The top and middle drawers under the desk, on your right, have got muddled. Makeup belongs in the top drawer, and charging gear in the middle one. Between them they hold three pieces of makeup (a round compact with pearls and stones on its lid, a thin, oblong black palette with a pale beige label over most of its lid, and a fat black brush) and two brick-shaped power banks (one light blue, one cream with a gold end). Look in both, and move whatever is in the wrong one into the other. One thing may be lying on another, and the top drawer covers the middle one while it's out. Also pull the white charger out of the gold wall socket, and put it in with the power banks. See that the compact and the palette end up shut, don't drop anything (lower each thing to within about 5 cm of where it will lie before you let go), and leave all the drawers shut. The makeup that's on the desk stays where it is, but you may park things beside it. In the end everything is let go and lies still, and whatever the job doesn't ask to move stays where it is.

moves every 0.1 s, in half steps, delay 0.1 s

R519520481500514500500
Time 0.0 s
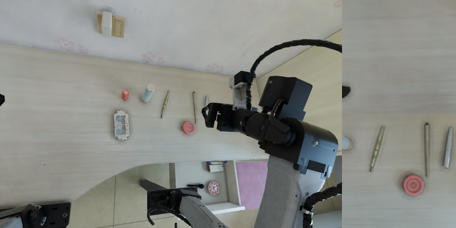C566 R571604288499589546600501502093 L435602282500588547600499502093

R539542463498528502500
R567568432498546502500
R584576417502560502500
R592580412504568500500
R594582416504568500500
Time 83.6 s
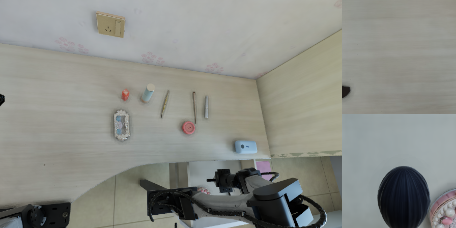C566 R626705230504600496500496400013 L435602282500588547600499502093

R539562519511496479490
R531544516511498483490
R523522514509498487490
R513508511509498493490
R509502511506498494490
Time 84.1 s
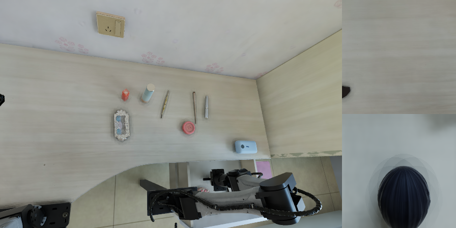C566 R630717231511599498502498400013 L435602282500588547600499502093

R503500508506498498490
R501500508506500498490
R499500508
R498500506
R496500504
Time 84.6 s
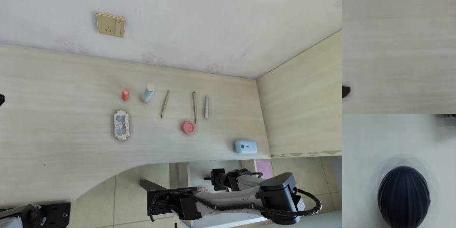C566 R631717232513599499502499400013 L435602282500588547600499502093

R496500502
hold
hold
hold
hold
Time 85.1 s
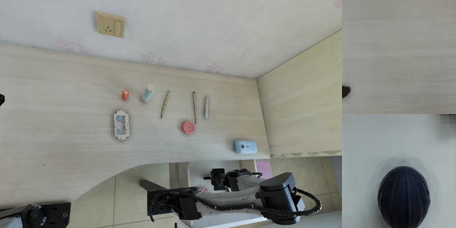C566 R631717232513599500502500400013 L435602282500588547600499502093

R500500498500500500522
R500500498500500500522
R500500500500500500517
hold
hold
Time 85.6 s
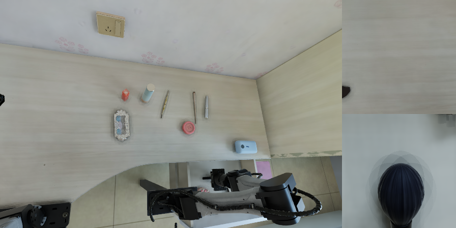C566 R631717232513599500502500400033 L435602282500588547600499502093

hold
R500474500
R500446500
R502414502
R506394502
R499378484
R490366467498500506500
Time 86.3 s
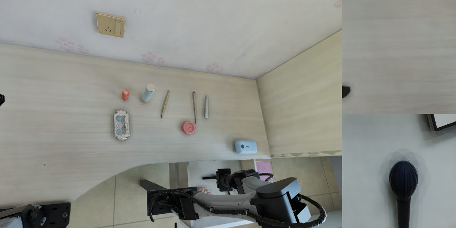C566 R633705232517599502502501400033 L435602282500588547600499502093

R492362433503500508500
R496362412509498509500
R494386385519494509500
R488406377529490510500
R486432375543484509500
